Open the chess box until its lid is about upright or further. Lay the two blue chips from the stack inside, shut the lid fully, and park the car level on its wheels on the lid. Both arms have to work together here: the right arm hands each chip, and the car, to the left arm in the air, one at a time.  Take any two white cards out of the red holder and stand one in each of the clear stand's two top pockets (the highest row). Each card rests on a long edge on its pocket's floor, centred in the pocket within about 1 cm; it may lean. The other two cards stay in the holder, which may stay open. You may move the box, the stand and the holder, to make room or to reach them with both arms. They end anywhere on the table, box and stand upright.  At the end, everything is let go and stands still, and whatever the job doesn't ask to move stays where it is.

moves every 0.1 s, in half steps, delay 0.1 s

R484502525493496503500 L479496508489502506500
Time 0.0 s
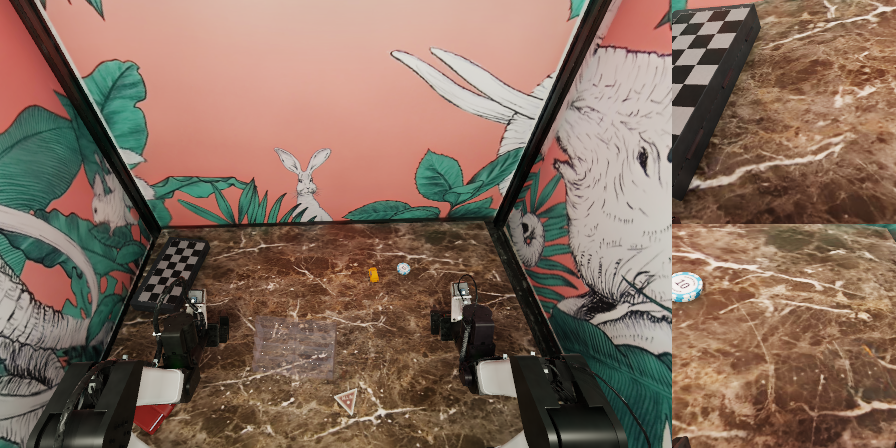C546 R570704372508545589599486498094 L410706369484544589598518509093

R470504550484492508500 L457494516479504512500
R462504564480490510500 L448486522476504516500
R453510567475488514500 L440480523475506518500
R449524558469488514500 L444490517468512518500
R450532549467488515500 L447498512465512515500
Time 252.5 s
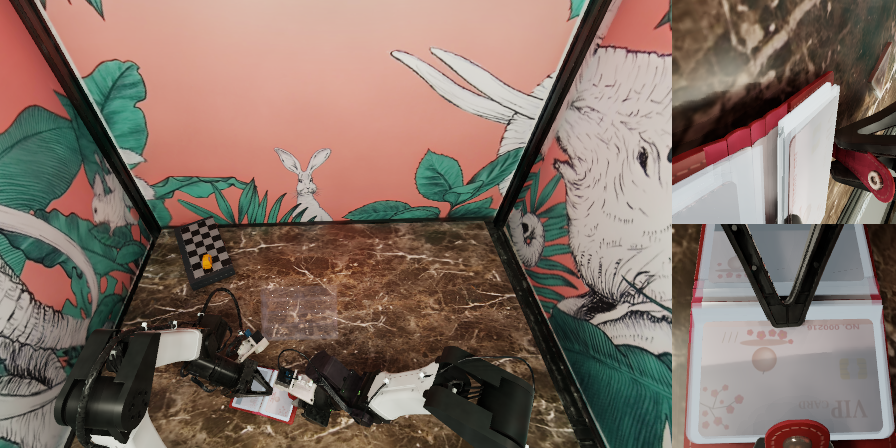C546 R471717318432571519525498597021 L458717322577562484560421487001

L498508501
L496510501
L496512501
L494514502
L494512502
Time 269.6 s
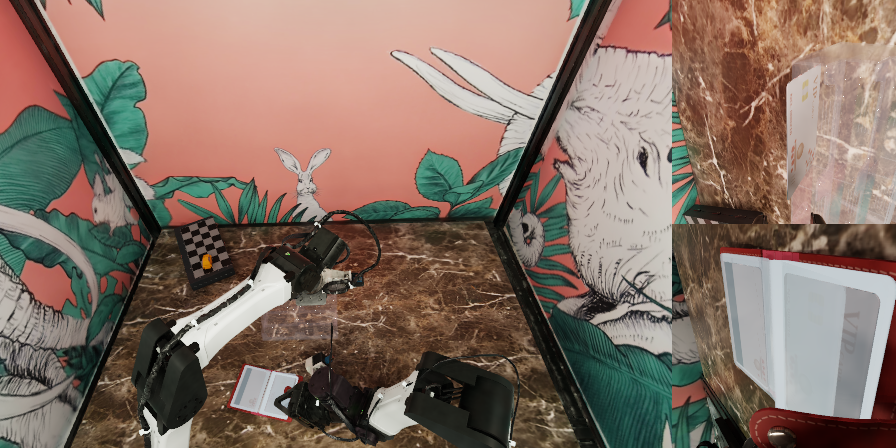C546 R463713317418554519553584488030 L483681374500584554502554416019

R493506498 L500504500
R499510498 L501504502
R504512499 L500504500
R503510497 L500504500
R503510497 L500504500
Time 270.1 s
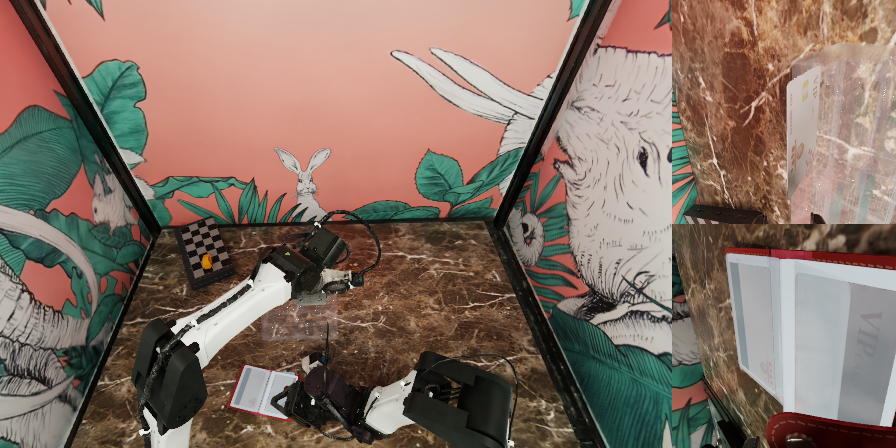C546 R462713317418555519553584488030 L483681374500584554502554416019

R503510497 L500504500
R502508499 L500504500
R502506499 L500504500
L500504500
L500504500
L500504500
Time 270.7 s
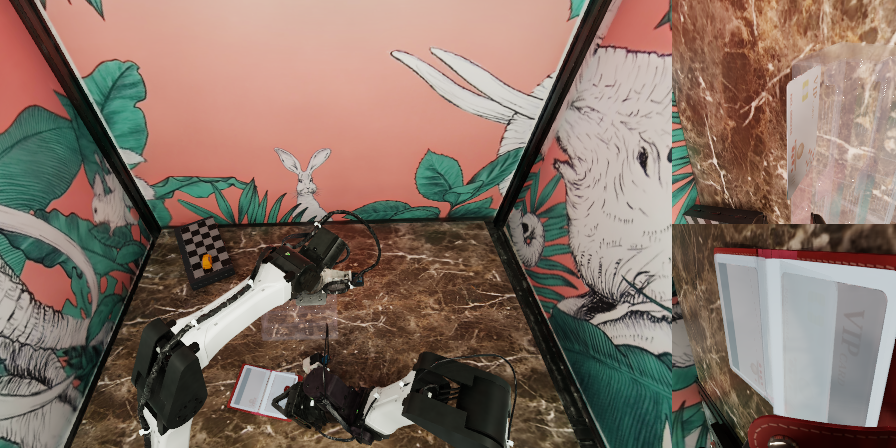C546 R462714317420556520555583488030 L483681374500584554502554416019

L500504500
L500504500
R492486501 L500504500
R484472504 L500504500
R472458506 L500504500
R467448508
R453446511499500498500 L481518488484494497500
R443448513499500496500 L462532474471488492500
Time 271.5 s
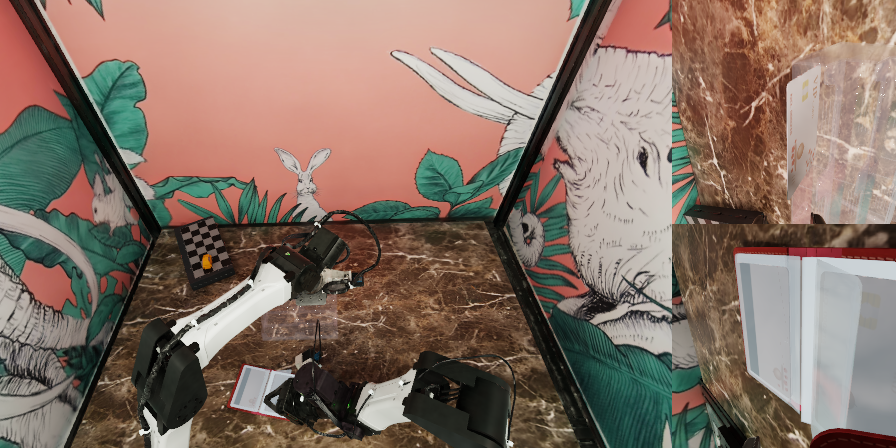C546 R456709318420557519556582488030 L483681374500585553502553415019

R432466517498502488500 L446542459459480488500
R431500516493502477500 L434546450452474486500
R443550513490502468500 L432546440449472483500
R457580510488502462500 L440542433448472481500
R510554498491502471500 L451534433454474481500
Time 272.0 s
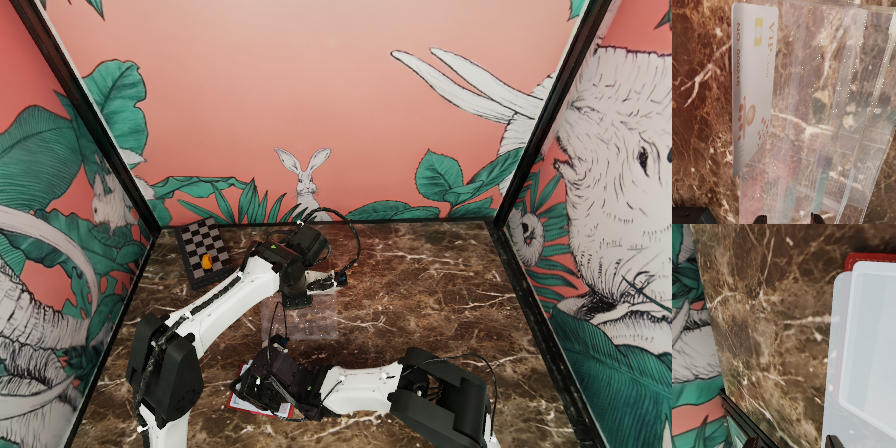C546 R438705322424562518561578488030 L471689369501595531517531406019

R551510489494502483500 L459520438461476481500
R581468482498502494500 L465512443465478481500
R560452490 L478498455475484484500
R555442492504502509500 L478494455477482485500
R563456491503500507500 L478492453477482483500
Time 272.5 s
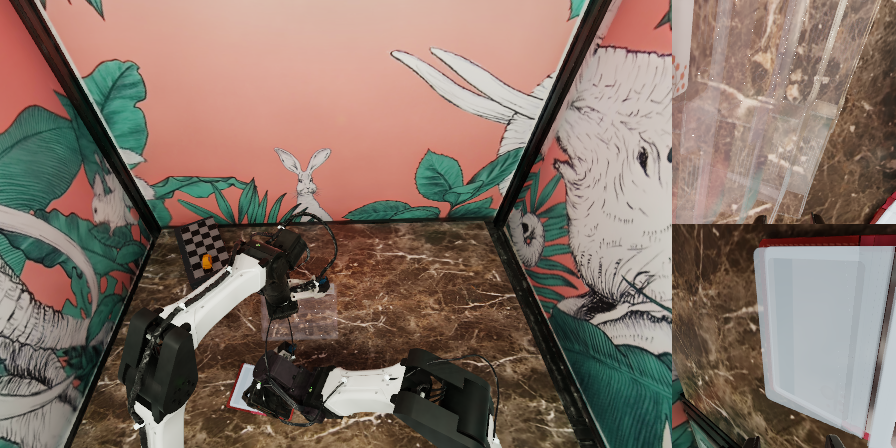C546 R447706319429568517567573486030 L465695363505599514529511405019

R588474484 L469496447474478482500
R582474490508494503509 L461496442468472478500
R570470497515488505509 L459494438465468475500
R546476504525478503506 L462494433463466471500
R532484505530470501500 L467494431461466472500
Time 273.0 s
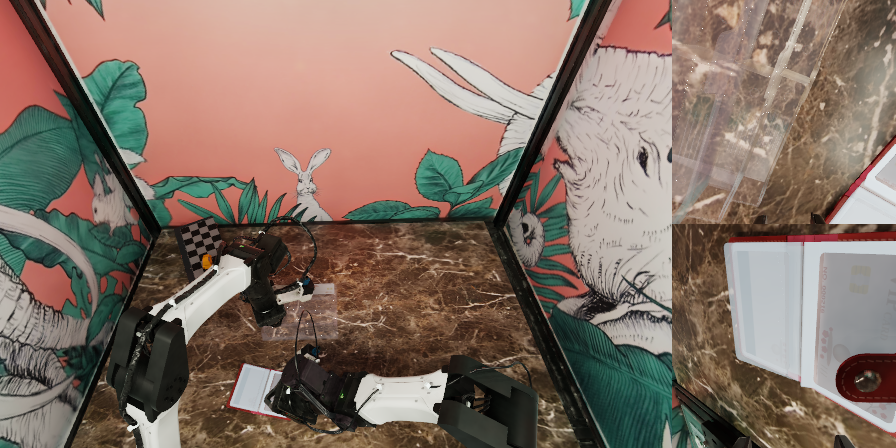C546 R463705316431570518570571491039 L457700356515599498544491411019

R522488507535464497500 L471492430463466469500
R519490506539460496500 L476488432463464469500
R517488506540458498500 L478486431464464467500
R519488506541458495500 L479484433464462467500
R520488507541458495500 L481482434466462466500
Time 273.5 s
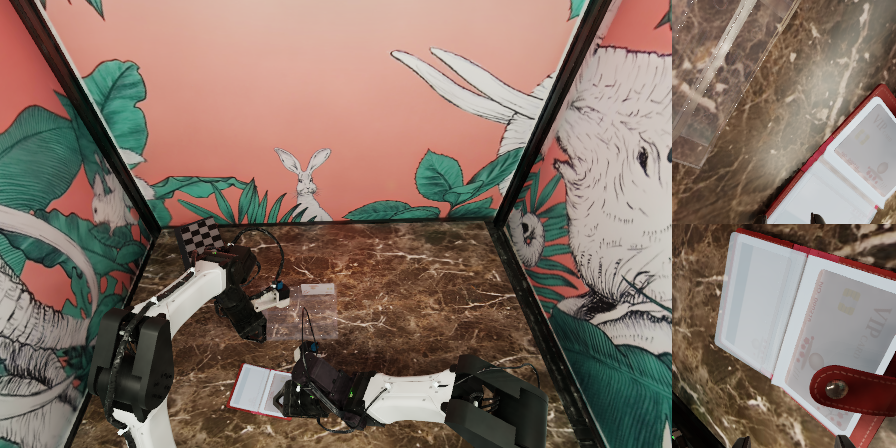C546 R466707316432571517573565521039 L449704347531593482558466426019

R517488506542458497500 L485482437466462466500
R519490506541458495500 L488478440466462466500
R519492506539458496500 L489478442468460465500
R517490506539458496500 L491476443468460465500
R517490506539458496500 L491474443468460465500
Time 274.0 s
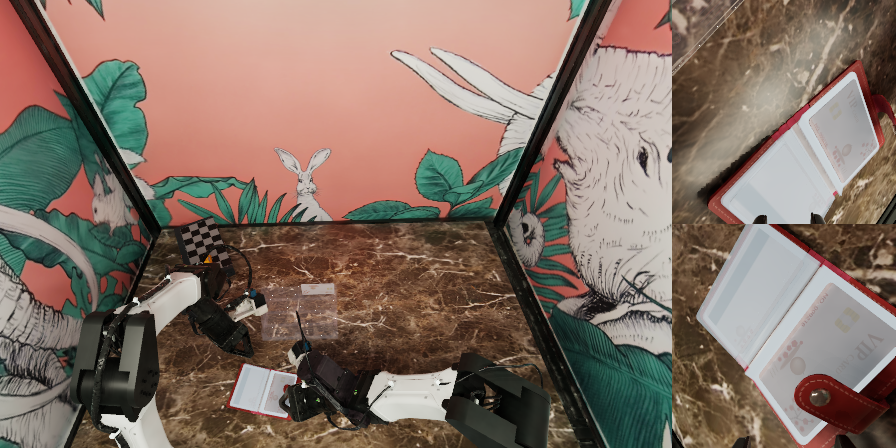C546 R468709317432571517568552551039 L443706338551582476566444449019

R517492504541458495500 L493472449469460465500
R519492504541458495500 L492470452471458464500
R519492504539458496500 L493468453471458464500
R517488506535462497500 L497468458475462467500
R511484507530468499500 L502466465479470472500
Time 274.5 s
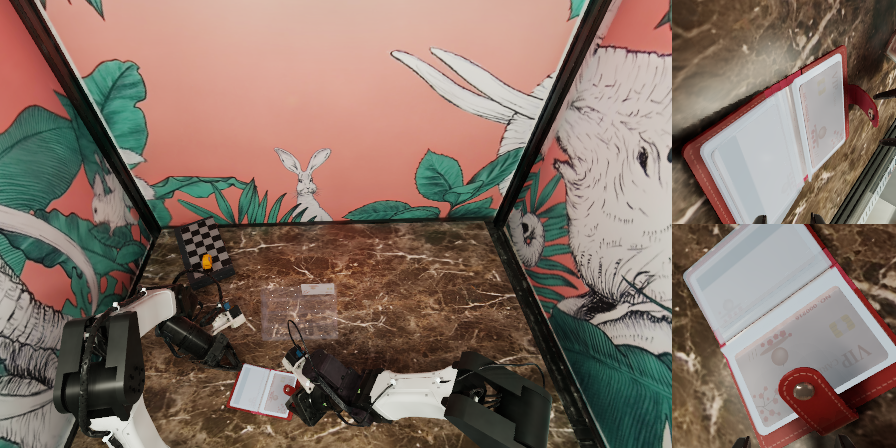C546 R471711317434573517556533576039 L438707331569569479564428475019

R512486504530466499500 L510466475485480478500
R514490503533464498500 L513466482489488483500
R519492504535462497500 L515466484491492486500
R517492504537460497500 L513468482491494488500
R515488507539458496500 L511470483492494490500
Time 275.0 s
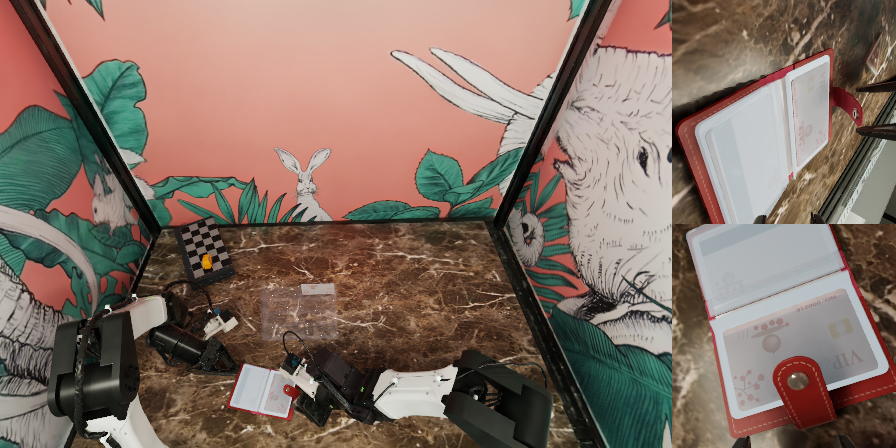C546 R474713317435574518540514590039 L438707330574564482562424482019

R514488508540458498500 L511470483492494490500
R510486505528468500500 L509474484493496492500
R509484501517480504500 L506482487493496494500
R504482499508488505500 L503490492494498496500
R504482499505494507500 L502496495
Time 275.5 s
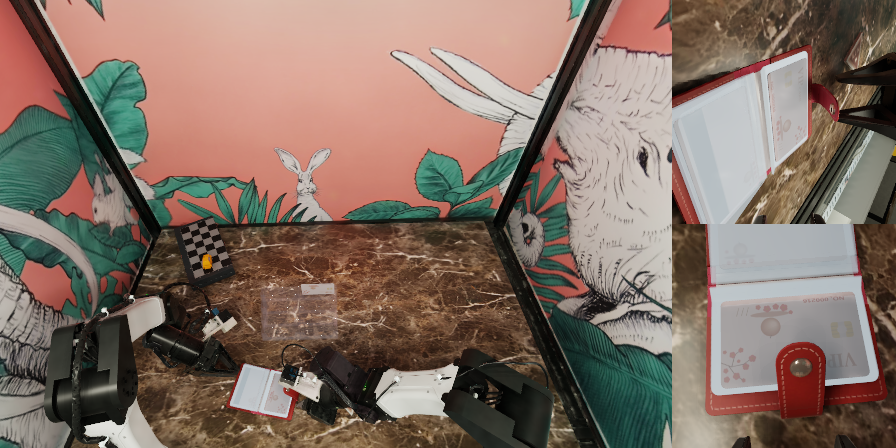C546 R475714318435574518525498597039 L439703328577561482559420486019

R502480499501496508500
R502482499501496508500
R502482499501498508500
R499490498
R499496498
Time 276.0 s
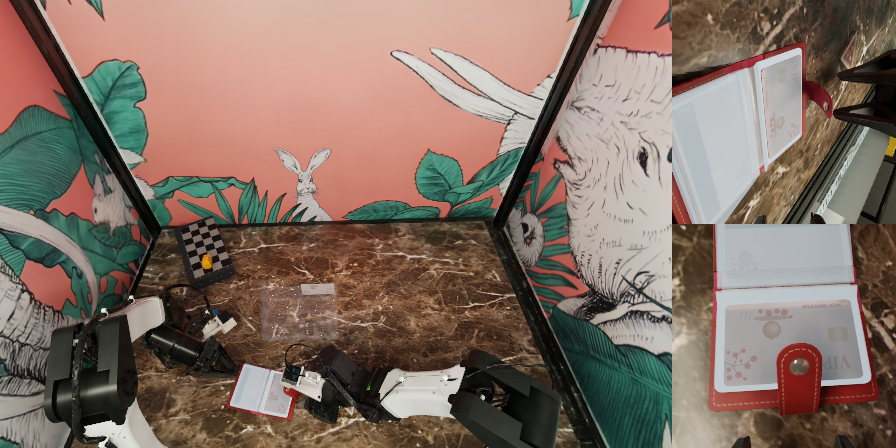C546 R476712318432571518523497597039 L440703328578560481558420487019

hold
hold
hold
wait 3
R493516509499494498500 L522520496504498511500
R486528518499490498500 L543536490505494519500
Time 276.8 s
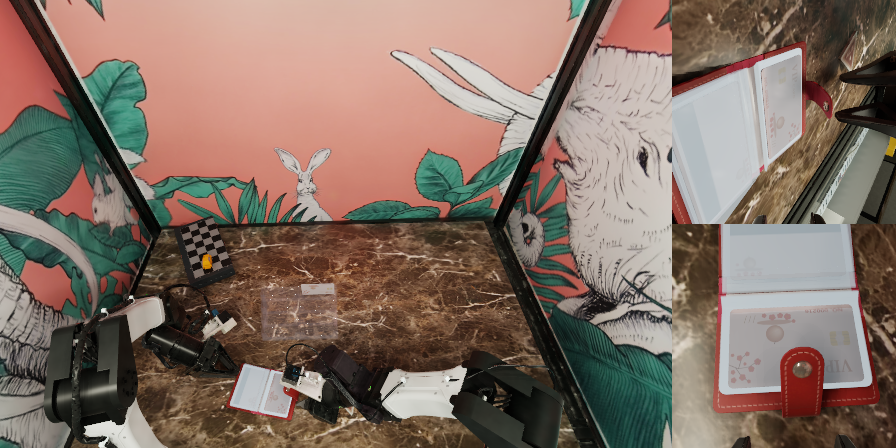C546 R476711318431571518523498597039 L440703328578560482559420487019

R483530517499488498500 L545536489505492519500
R477528513500490500500 L542540503507490523500
R472516506501492502500 L534542515507488525500
R471510507501494504500 L529544515505488526500
R475508507 L523534515506490521500
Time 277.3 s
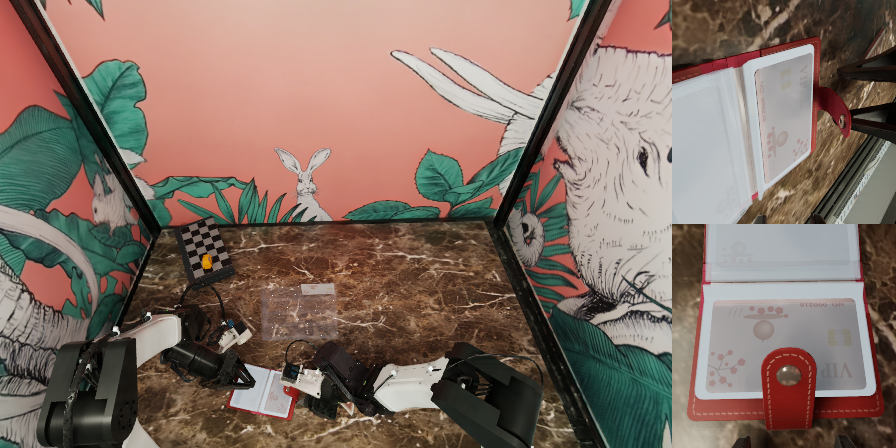C546 R474717320432571514519499598039 L450709322570569483568428486019

R481506505 L514530520507490519500
R486506503 L512528519507490519500
R488504502 L510526515507494519500
R488506502 L509524514506494517500
R490506502 L508522516506494515500
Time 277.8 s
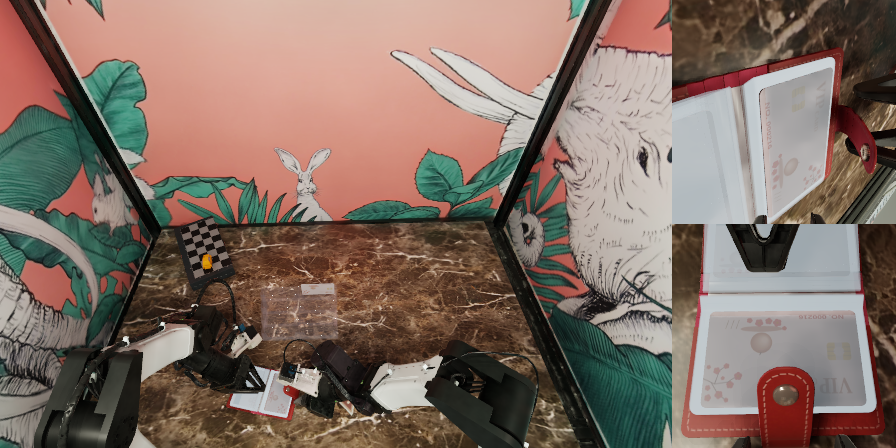C546 R473717321431571514519498598039 L453713323565575486574434486019

R490506502 L509522514506494515500
R491506499 L509520514506496515500
R496502500 L505516513507496512500
R497502497 L501512515506496511500
L497508514507496508500
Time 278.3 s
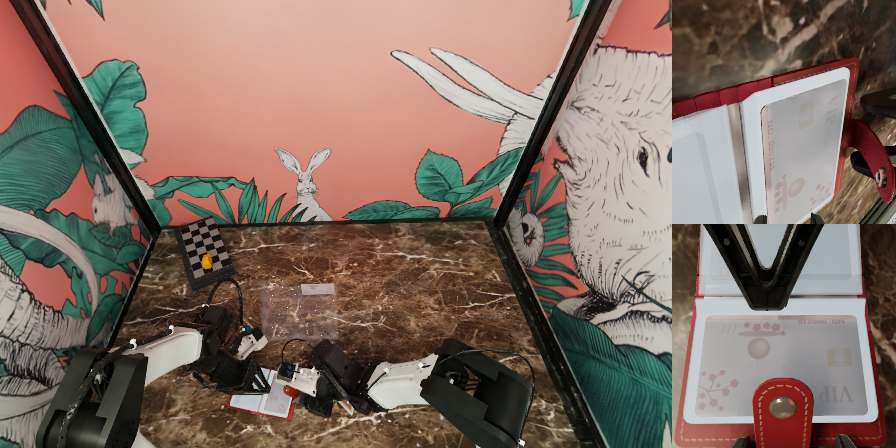C546 R472717321431571514518498598039 L455716323561578487577438487019

R499500498499498498473 L499506513507496506500
R500500500499500498473 L498506511506498504500
R500502500499500498485 L500506511504498505500
R503504497499500498491 L499504509504498505500
R504504499499500498491 L500504506
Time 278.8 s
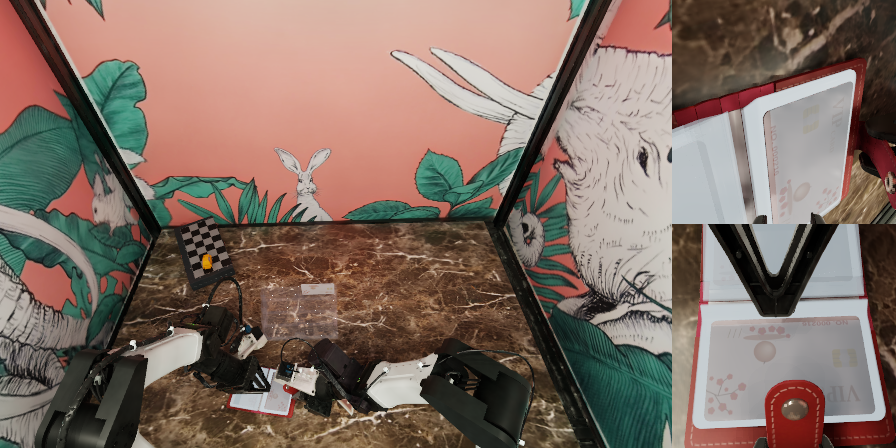C546 R471717321430571514517498598021 L455716324559580489579440486019

R504504499499500498491 L500502504
R504502499
R504502499
R504502499
hold
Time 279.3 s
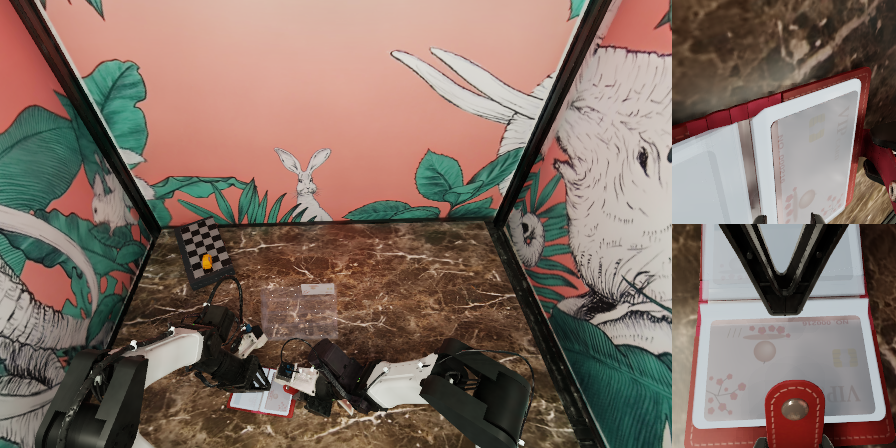C546 R472717321431571514517498598021 L455717324558581490579441486019

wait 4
L500504500
L502508499499496498500
L502512499500494500500
L503514501500492500500
L504508505502494499500
L505504509
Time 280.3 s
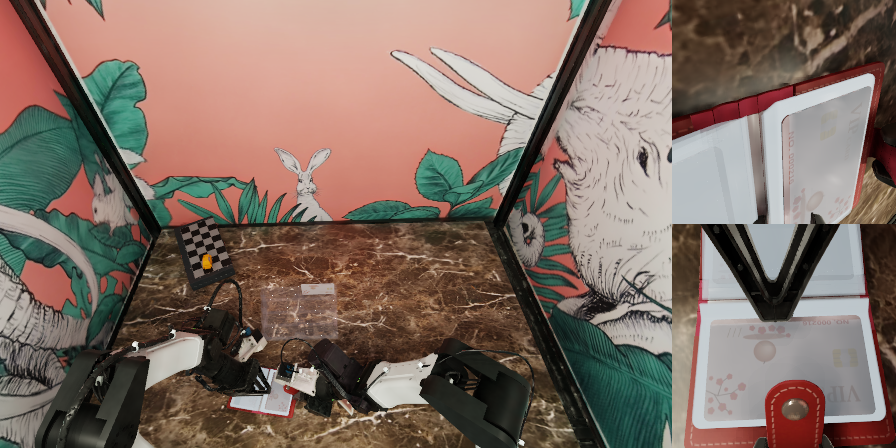C546 R472717321431571514517498598021 L455719323559581491580441489019

L507502508
L508502505
L506502504
L503502503
L501502504
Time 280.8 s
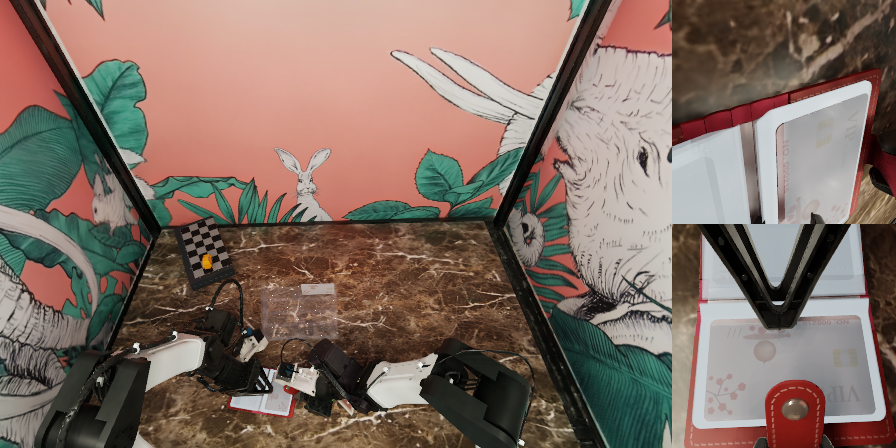C546 R472717321431571514517498598021 L456719323559580491580441489019

L501502504
hold
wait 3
L504502500
L507502502
L511502500
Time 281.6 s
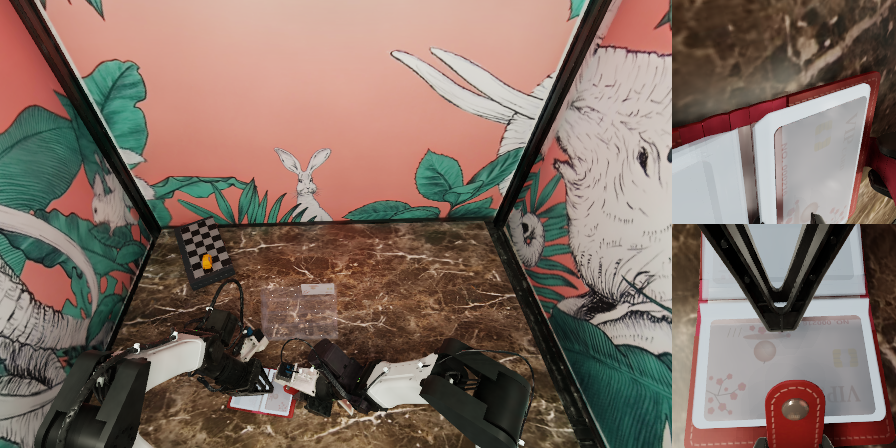C546 R472717321431571514517498598021 L456719324559580492580441490019

L515502499
L513502499
L513502499
L506502498
L503502497
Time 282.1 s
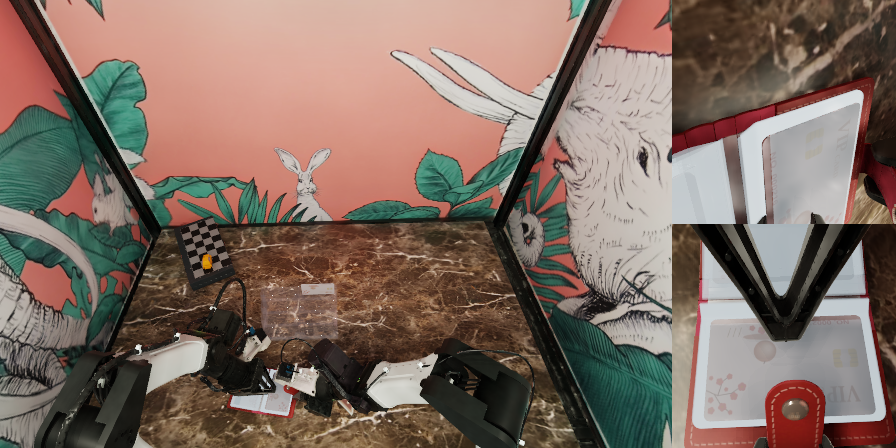C546 R472717321431571514517498598021 L458719324558581493580441489019

L503502497
L503502497
L503502497
L503502497
L503502497
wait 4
L503502497
L507502497
L507502497
L506502498
L506500498497500493500
L505498496496502484500
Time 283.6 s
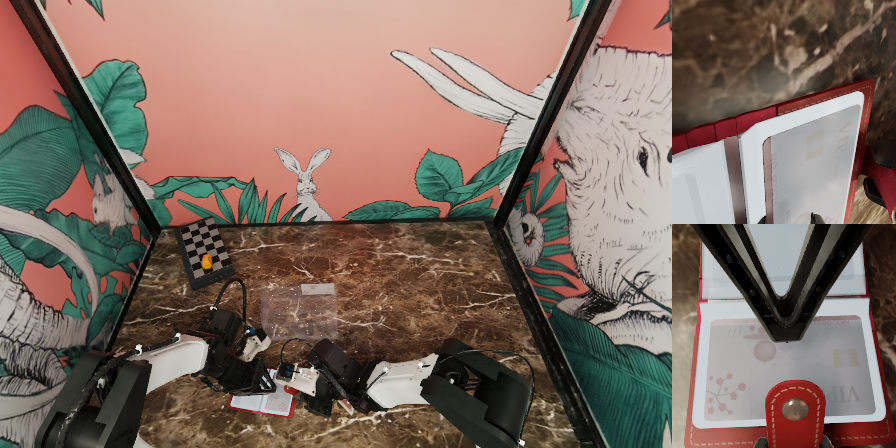C546 R472717321431571514517498598021 L458719324558581493580441490019

L505496496496502478500
L505492496496502472500
L505490496497502469500
L505490496496502467500
L505488496497504465500
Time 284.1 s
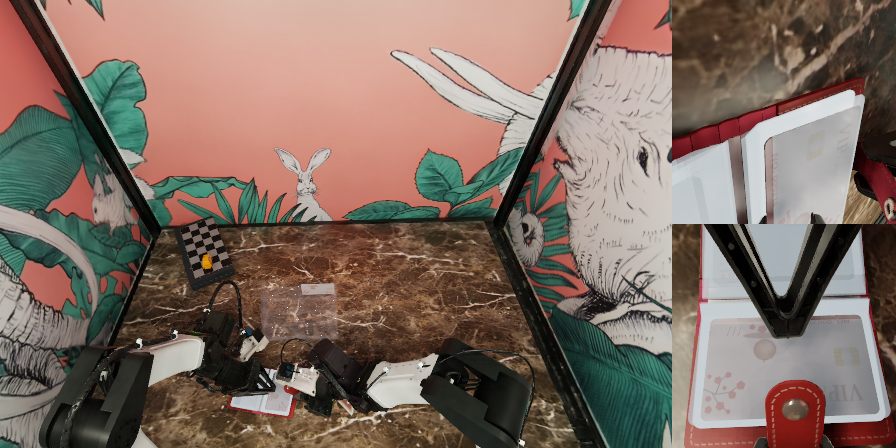C546 R472717321431571514517498598021 L458719324568573492572431493019

L507486495497504463500
L507486495498504473500
L507486495499504481500
L507488495501504487500
L507488497500504489500
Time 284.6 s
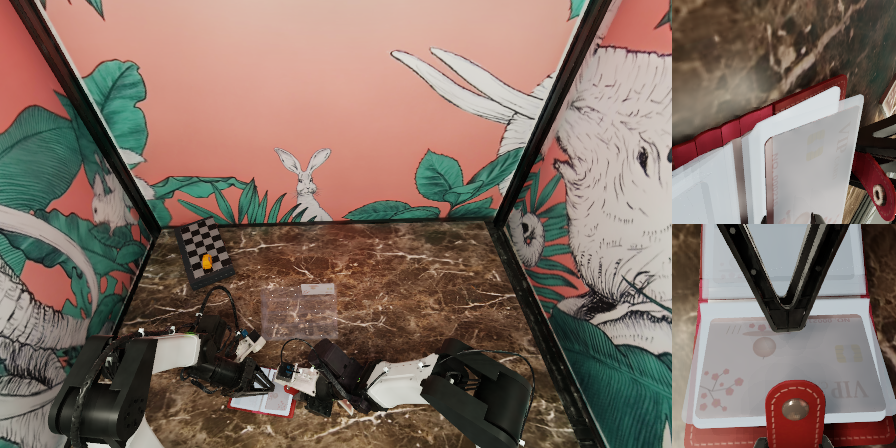C546 R472717321431571514517498598021 L458718324576565491564424493019

L507488497500502489500
L507488497498502490500
L507488497498502490500
L507488497498502490500
L507488497498500490500
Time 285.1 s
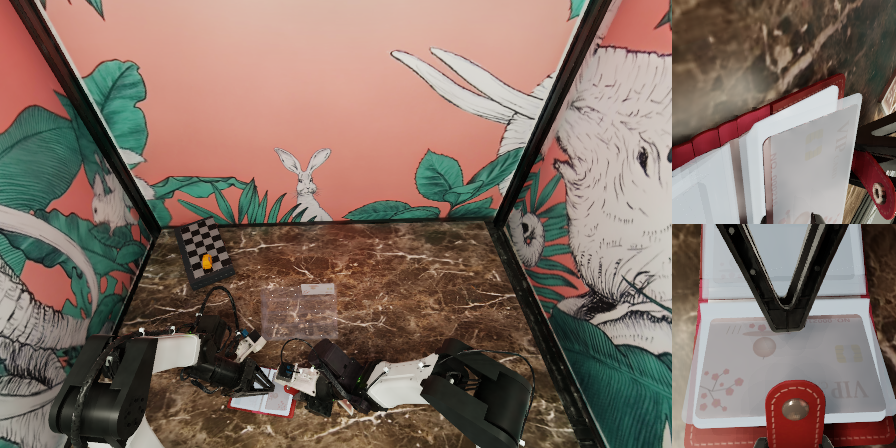C546 R472717321431571514517498598021 L458718324576564491564423492019

L507488497498500490500
L507488497498500490500
L507488497498500490500
L507488497498500490500
L506488498498500490500
L506486498498500490500
L504486499499500492500
L504486499497500493500
L503488497498500494500
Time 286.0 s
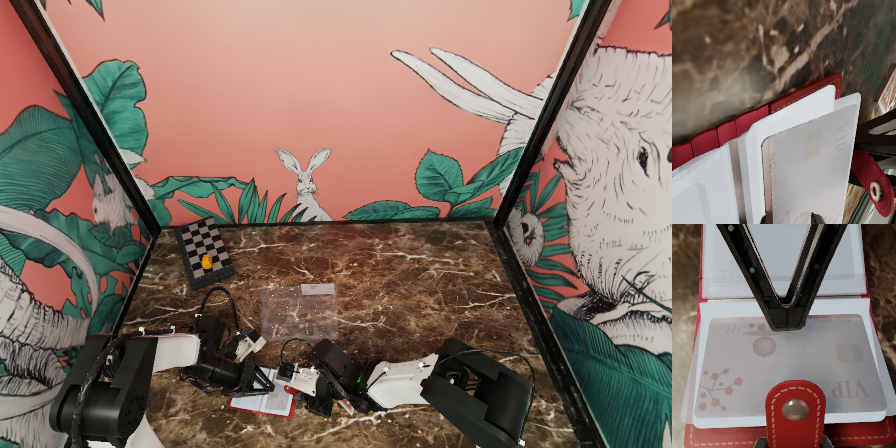C546 R472717321431571514517498598021 L458718324577563491562422492019

L504488499
L504488499
L504488499
L504490499
L502490499
L502492499
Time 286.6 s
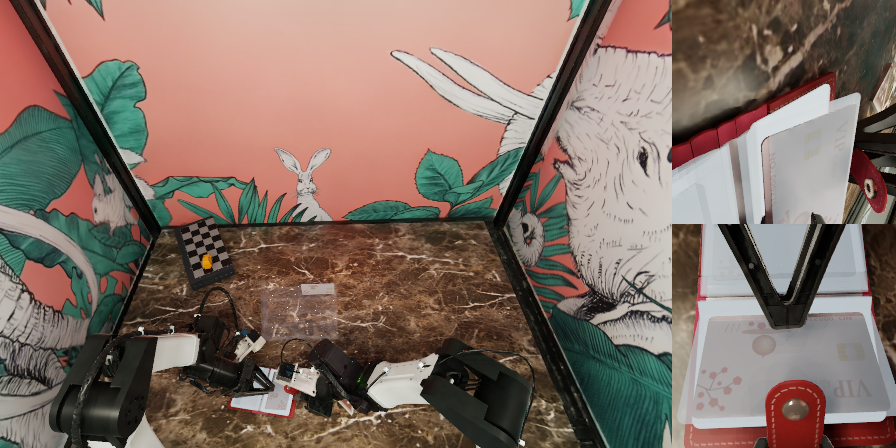C546 R472717321431571513517498598021 L458717324578562491561421492019

L502494499
L502496499
hold
hold
hold
L499500498500500500480
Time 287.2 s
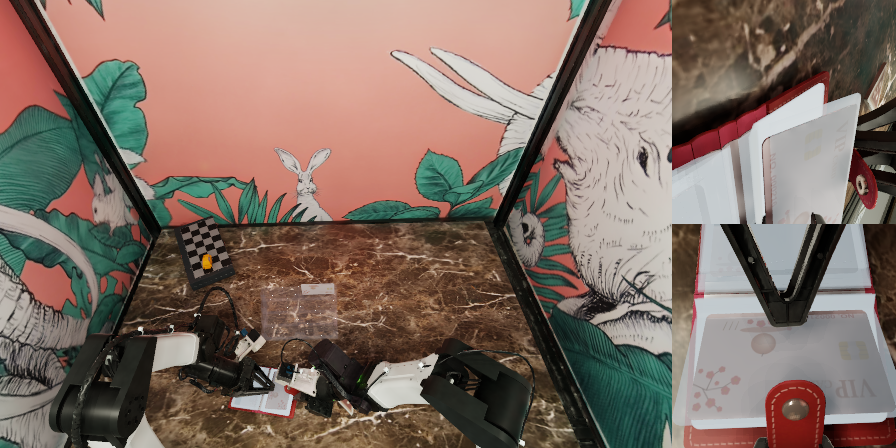C546 R472718321431571513517498598021 L458717324579561490561421492019

L497502499500500500480
R496498501 L500502500502502499494
R495498504 L500502500
R495498504 L497506499
R495498504 L497508499
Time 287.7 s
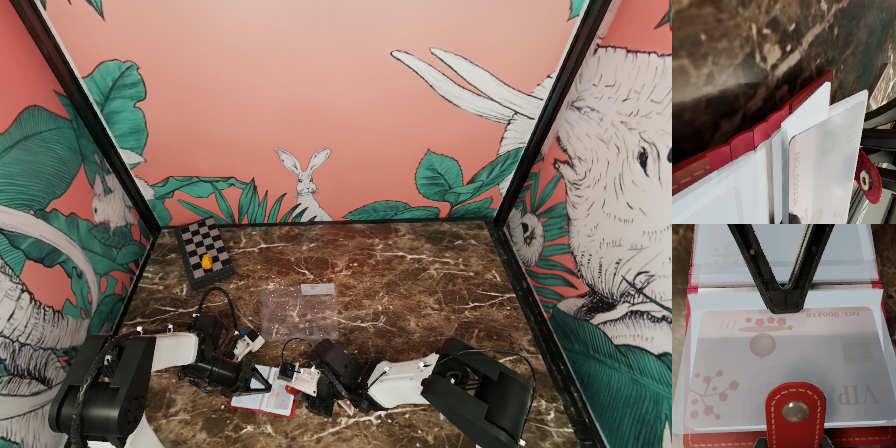C546 R472718321431572513517499599021 L457717324578561490561421492000

R495498504 L496510500
R495498504 L496512500
R497498503 L496512500
R495498504 L496512500
R497498503 L496510500
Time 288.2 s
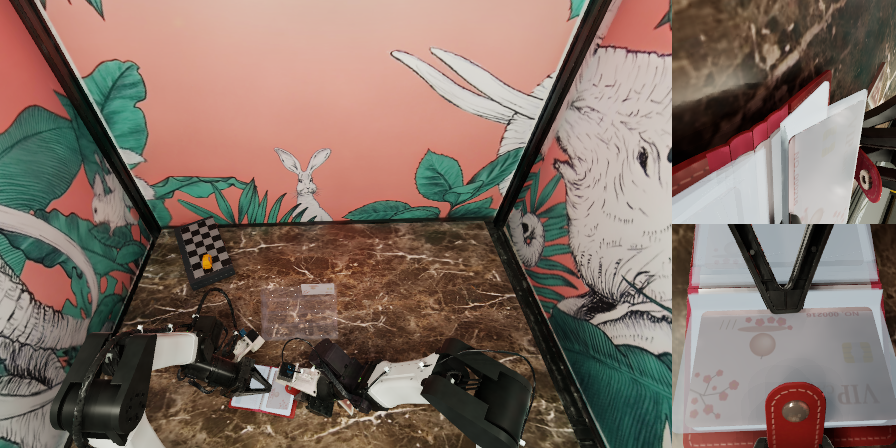C546 R472718321431572513517499599021 L457717324579560490560420492000

R495498504 L496510500
R497498503 L496510500
R497498503 L496510500
R497498503 L496508500
R497498503 L496506500
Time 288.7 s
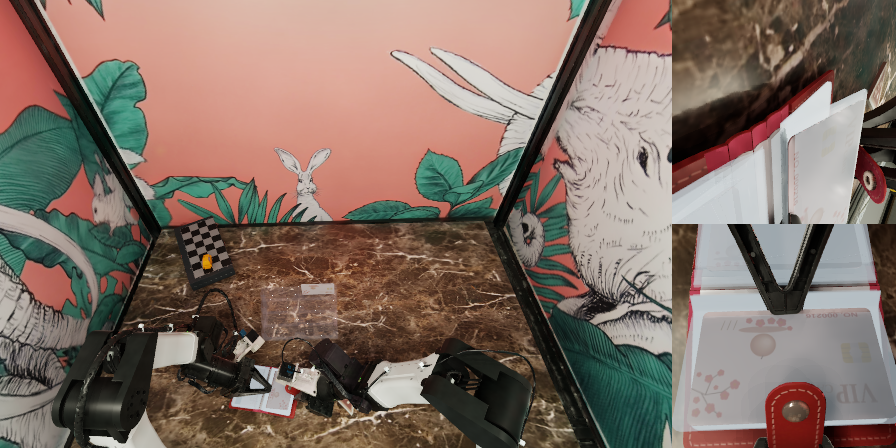C546 R472718321431572513517499599021 L457718324579560490559420492000

R497498503 L496506500
R497498503 L496506500
R497498503 L497506499
R497498503 L497504499
R497498503 L497504499
R497498503 L497504499
R497498503 L497504499
R497498503 L497504499
R497498503 L497504499
R497498503 L497504499
R497498503
hold
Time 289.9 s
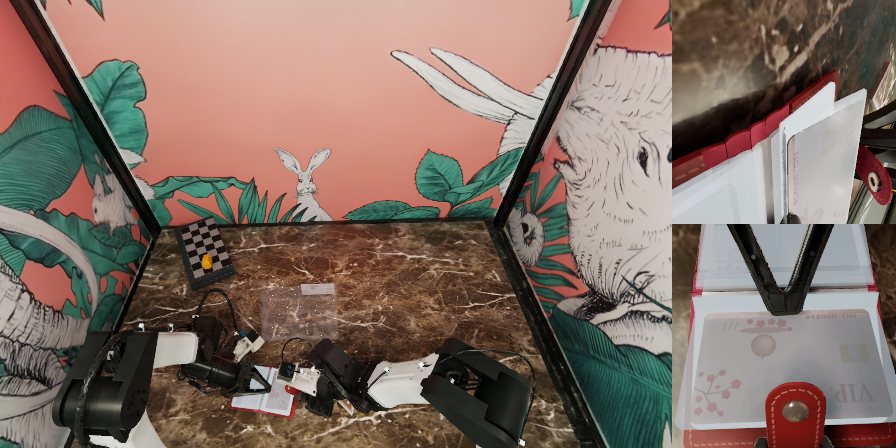C546 R472718321431571513517499598021 L457718324579561490560420491000

L501500497499500503516
L504496499500500504516
L506494498498500505512
L506490498498498507500
L504492499500498517500
